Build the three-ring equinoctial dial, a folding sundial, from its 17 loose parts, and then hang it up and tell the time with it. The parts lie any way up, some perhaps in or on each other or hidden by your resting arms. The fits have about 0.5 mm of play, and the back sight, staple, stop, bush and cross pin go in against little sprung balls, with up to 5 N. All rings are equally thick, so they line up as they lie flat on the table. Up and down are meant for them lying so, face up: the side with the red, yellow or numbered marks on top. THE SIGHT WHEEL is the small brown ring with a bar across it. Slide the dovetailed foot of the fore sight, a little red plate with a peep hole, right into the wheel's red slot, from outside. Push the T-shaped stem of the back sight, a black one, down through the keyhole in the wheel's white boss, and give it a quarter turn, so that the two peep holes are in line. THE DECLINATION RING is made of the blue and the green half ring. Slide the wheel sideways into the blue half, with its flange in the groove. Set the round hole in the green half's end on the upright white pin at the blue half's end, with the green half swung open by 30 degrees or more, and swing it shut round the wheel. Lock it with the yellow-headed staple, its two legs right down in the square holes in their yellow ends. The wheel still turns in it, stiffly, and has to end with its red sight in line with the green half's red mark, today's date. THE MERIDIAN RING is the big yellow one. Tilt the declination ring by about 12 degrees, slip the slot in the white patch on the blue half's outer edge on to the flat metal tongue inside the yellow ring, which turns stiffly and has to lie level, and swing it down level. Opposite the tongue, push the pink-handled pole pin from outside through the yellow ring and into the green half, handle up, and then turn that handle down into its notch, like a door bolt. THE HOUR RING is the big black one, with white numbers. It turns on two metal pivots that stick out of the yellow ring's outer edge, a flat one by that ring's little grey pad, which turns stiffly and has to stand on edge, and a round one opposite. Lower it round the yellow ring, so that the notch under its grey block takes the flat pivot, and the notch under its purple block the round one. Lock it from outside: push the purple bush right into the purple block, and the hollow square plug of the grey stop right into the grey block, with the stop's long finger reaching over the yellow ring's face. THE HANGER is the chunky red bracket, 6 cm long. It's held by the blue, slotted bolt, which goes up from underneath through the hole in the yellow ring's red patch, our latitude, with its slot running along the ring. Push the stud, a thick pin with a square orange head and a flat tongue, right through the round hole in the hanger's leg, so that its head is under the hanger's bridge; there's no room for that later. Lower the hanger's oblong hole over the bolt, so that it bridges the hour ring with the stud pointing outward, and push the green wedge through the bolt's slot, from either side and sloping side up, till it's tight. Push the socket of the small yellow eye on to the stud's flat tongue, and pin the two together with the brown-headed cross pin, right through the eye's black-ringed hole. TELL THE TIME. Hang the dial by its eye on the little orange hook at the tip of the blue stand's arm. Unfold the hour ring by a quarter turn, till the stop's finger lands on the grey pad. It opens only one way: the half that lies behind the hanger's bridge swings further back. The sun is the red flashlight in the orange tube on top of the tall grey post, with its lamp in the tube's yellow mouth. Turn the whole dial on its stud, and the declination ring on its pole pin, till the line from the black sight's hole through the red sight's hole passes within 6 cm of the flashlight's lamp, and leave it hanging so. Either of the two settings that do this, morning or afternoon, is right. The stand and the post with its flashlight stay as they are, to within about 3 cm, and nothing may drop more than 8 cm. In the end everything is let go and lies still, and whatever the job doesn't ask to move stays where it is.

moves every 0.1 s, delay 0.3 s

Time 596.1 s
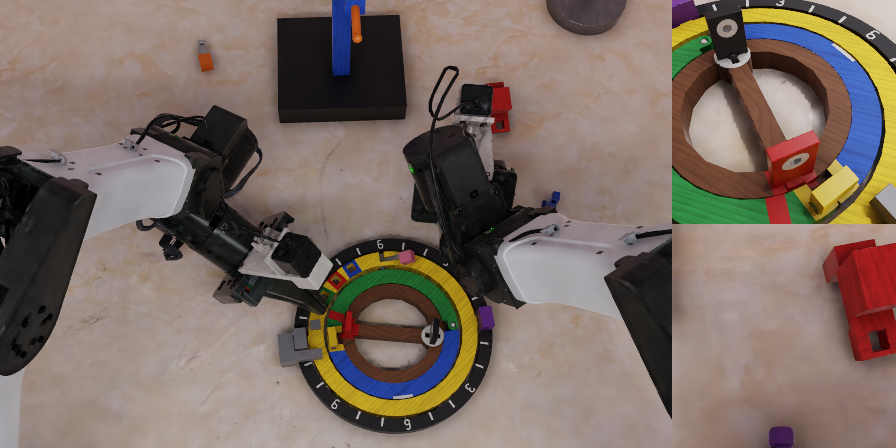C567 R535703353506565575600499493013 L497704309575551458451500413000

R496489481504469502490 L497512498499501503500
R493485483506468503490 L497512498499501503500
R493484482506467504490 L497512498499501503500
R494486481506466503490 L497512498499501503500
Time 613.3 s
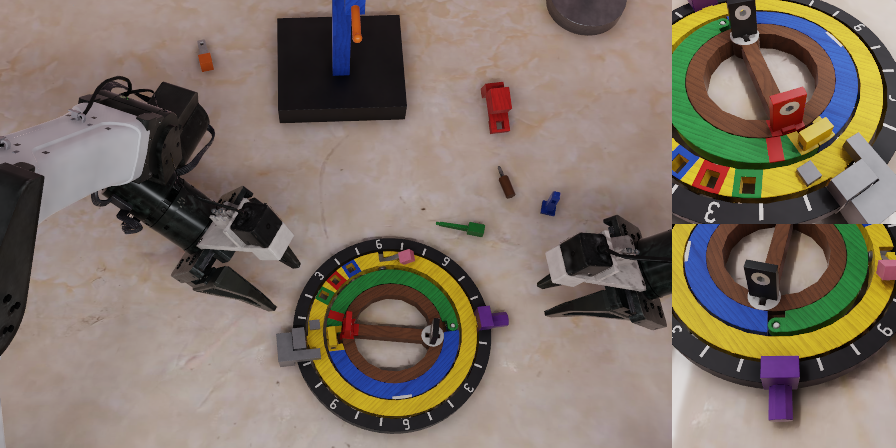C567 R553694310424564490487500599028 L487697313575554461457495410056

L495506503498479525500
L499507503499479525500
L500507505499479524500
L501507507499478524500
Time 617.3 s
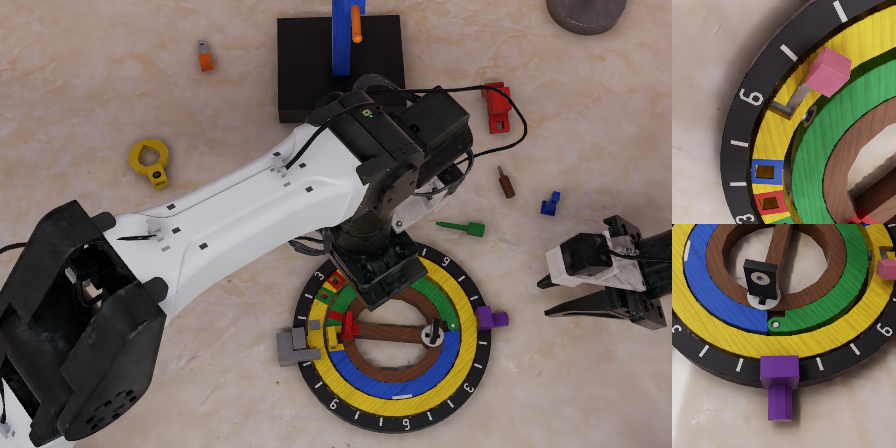C567 R553694310424564490487500599028 L506696319499600500558500418080

hold
L500508501
L500516502500499499500
L500522503
L501523503
L502514505
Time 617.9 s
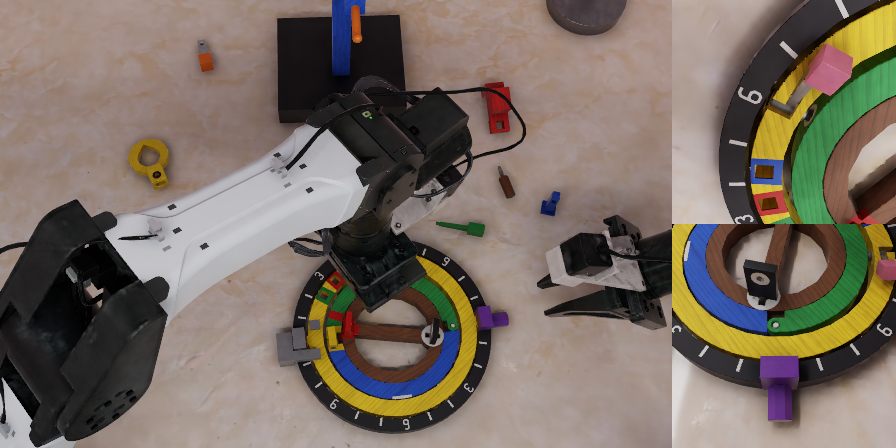C567 R553694310424564490487500599028 L506698319499600500558500418080

L503510505
L503508505
L502509504
L502510504
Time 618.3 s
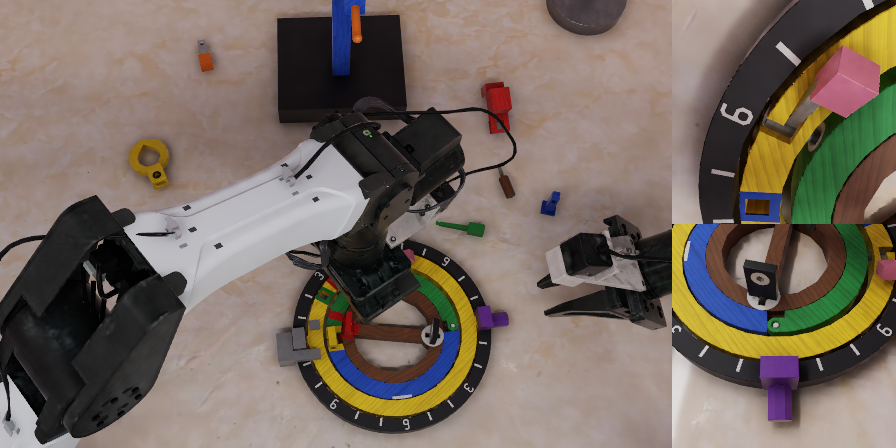C567 R553694310424564490487500599028 L505704318498600499558500418080

L501507504
L501507503
L501507503
L501506503
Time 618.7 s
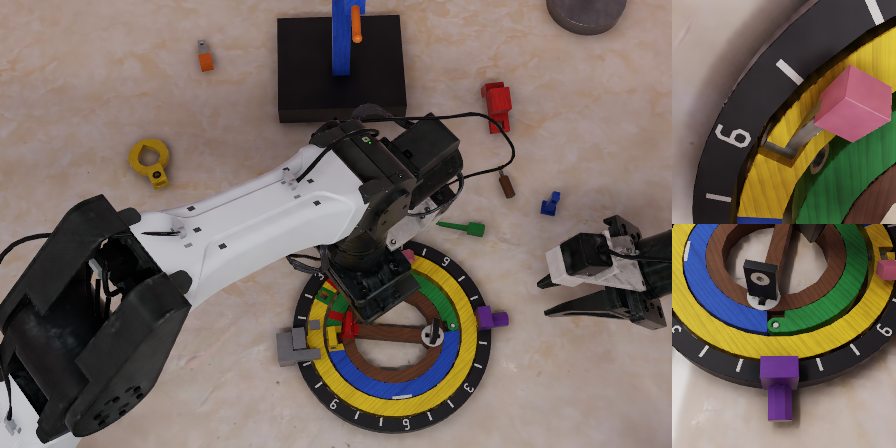C567 R553694310424564490487500599028 L505707319499600500558500418080

L500507503
L500508502
L500506502
L500504502
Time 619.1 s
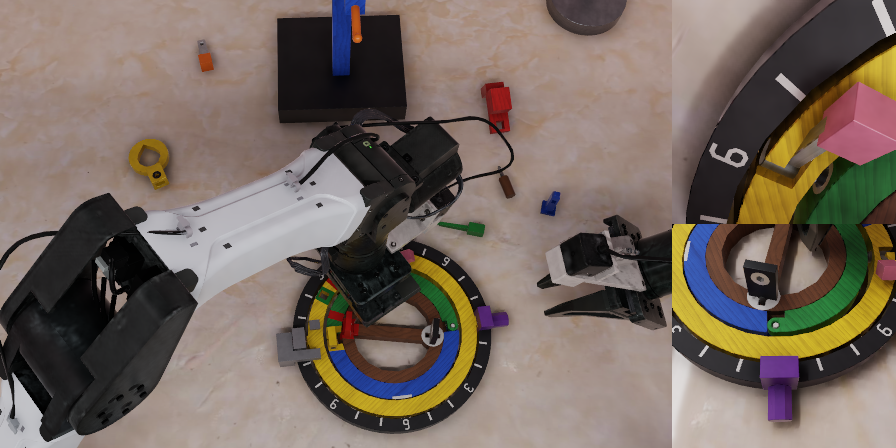C567 R553694310424564491487500599028 L505709319499600500558500418080

L501502502
L500501502
L500500502
L500500502
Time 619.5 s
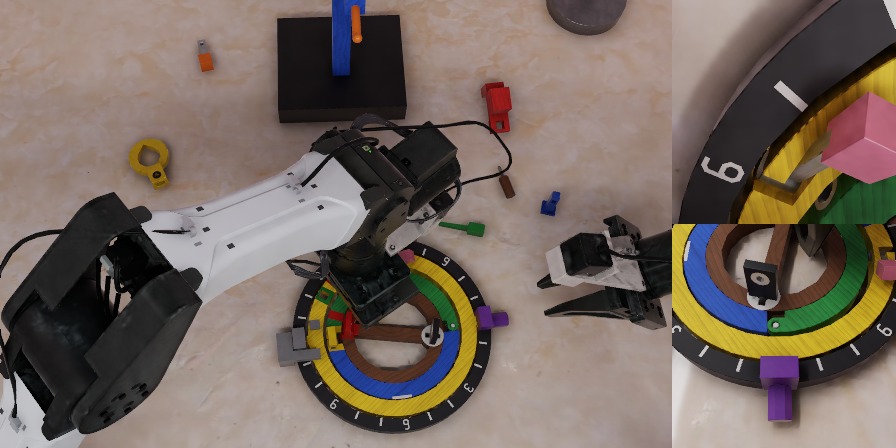C567 R553694310424564491487500599028 L505710319499600500558500418080

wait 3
R505500508499503498494 L500500501500500501472
R510499515498506496494 L500500501500500501472
R516498528498510494500 L500500501500500501485
R521497538499513492500 L500500500500500501491
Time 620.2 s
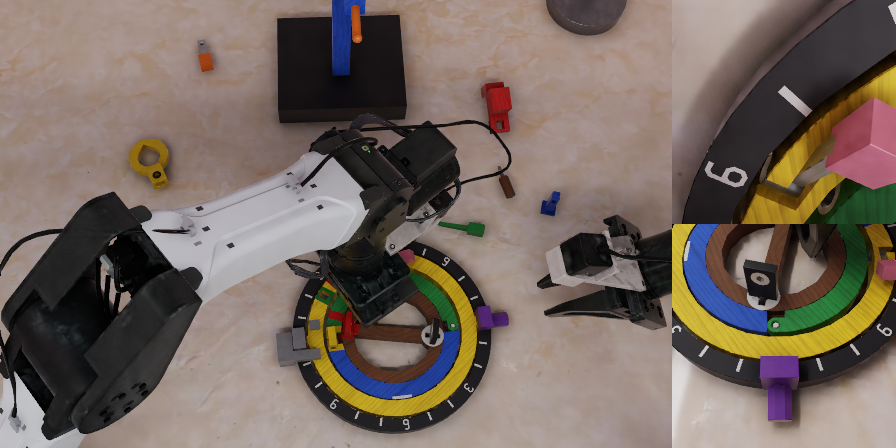C567 R553694310424564491487500599027 L505710319499600500558500418074

R520499534499512492500 L500500500500500501491
R522500535498512491500 L500500500500500500491
R523500536498513490500
R523500536498512490500
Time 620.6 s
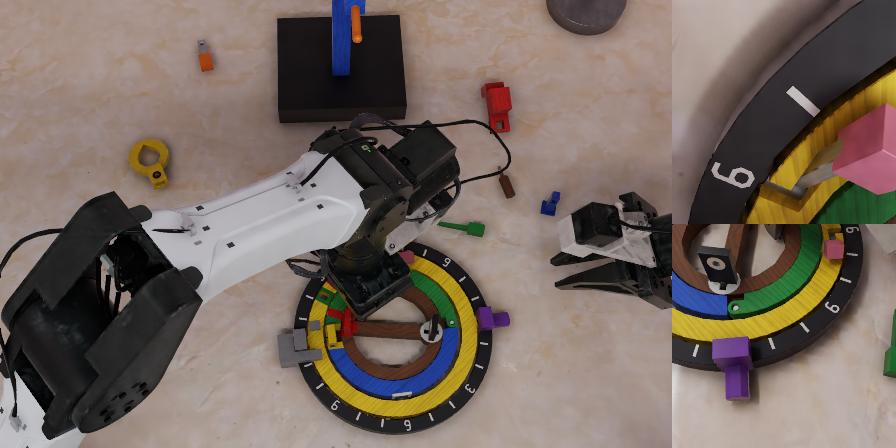C567 R557693317425566498497500600023 L505710319499600500558500419063

R524499538499513490500 L500495499499500500490
R525499540499514490500 L499490498
R520501531499511492500 L499490498
R517501526500509493500 L499481500
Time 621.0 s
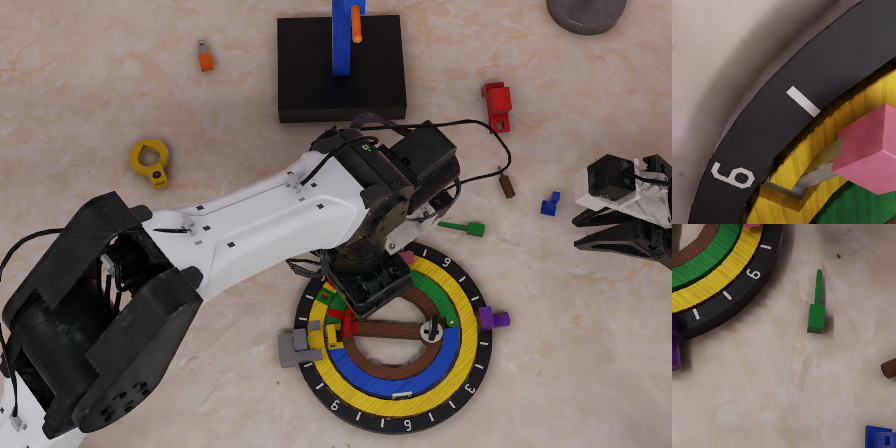C567 R563691328429571506509501600023 L505710319499600500558500419063

R514502521500507493500 L501471502501499499490
R512502517500505494500 L493465500503498497490
R510502514501503495500 L485463498505496495490
R508502509501502496500 L471462493506494493490
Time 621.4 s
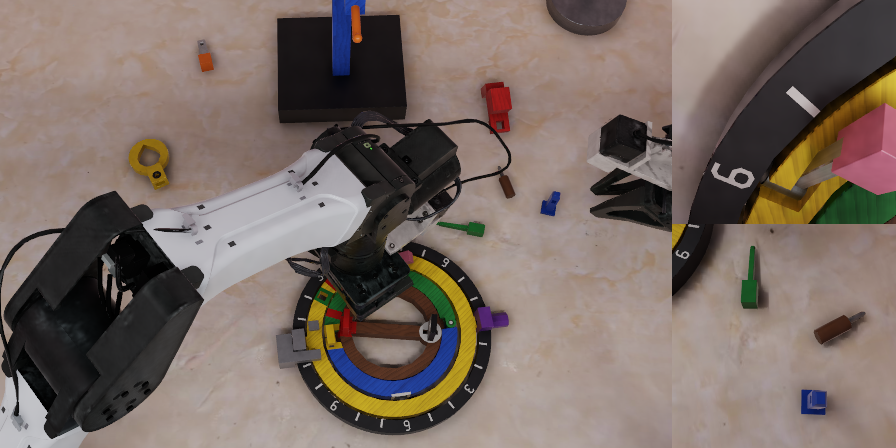C567 R568691336434574512519501598023 L505709319498600499558501419063

R506502508501502496500 L465456493508493491490
R506502507501501496500 L469456496510492489490
R506502507501501496500 L472459498511493489490
R505501506501501497500 L472464497511493489490
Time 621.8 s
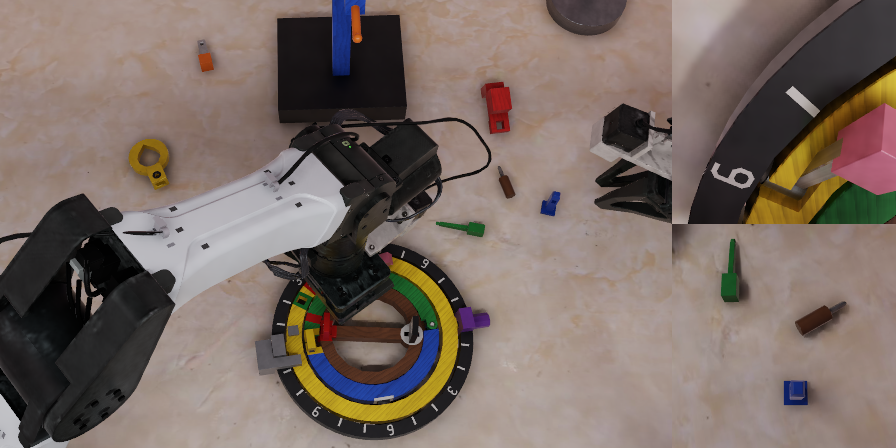C567 R569691338435575514522501598023 L497706316496600498562501421063

R503501505 L469467495511493490490
R501501502 L468467494511493490490
L468467495511493490490
L469468495511493490490
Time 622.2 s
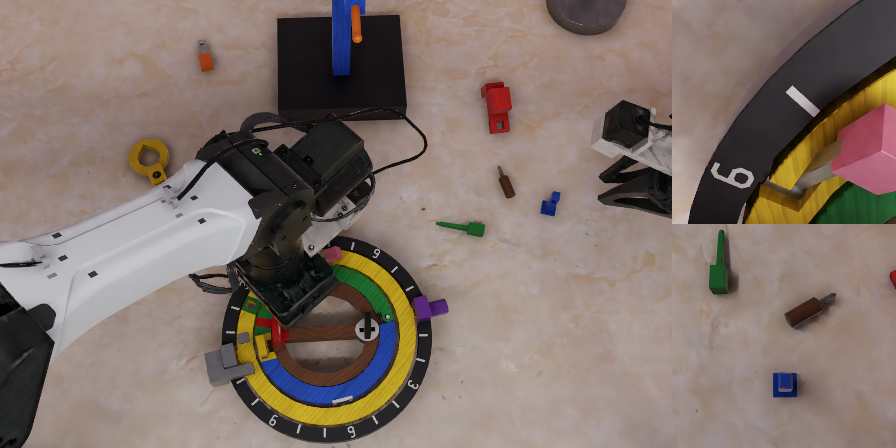C567 R571691339437577515523500597023 L485698314500600504568503427063

L468469495511493490490
L468470493511494490490
L468471493511495490490
L468472492510496491490
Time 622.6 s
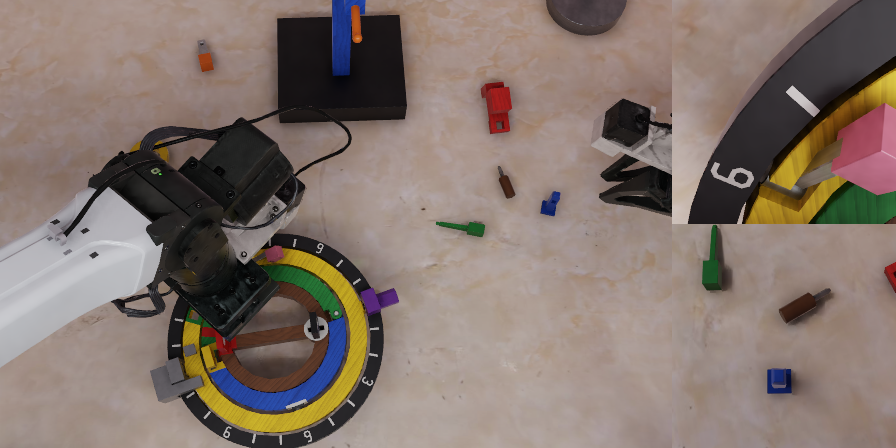C567 R571691340438577515523500597023 L471692310504599510575503434063

L468473490510496491490
L469475489509497491490
L470476487509498491490
L470476487509498491490
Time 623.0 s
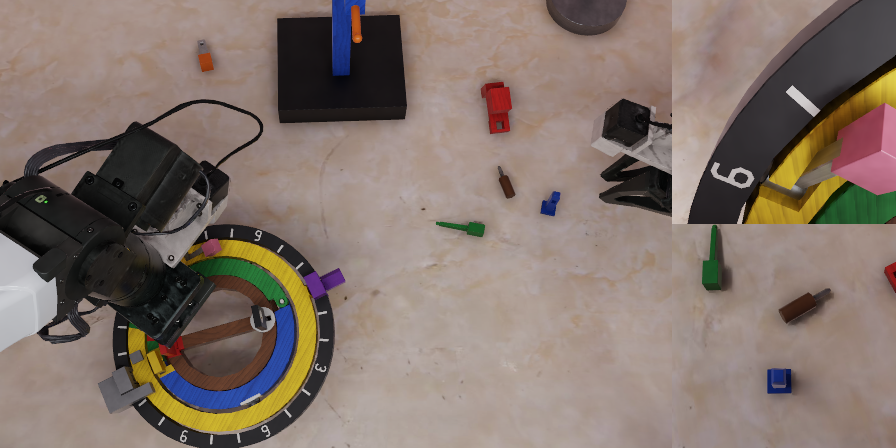C567 R571691340438577515523500597023 L458685308508598518582504443063

L472477487509499491490
L475478489509500491490
L480481491508501492490
L486484493508502493490
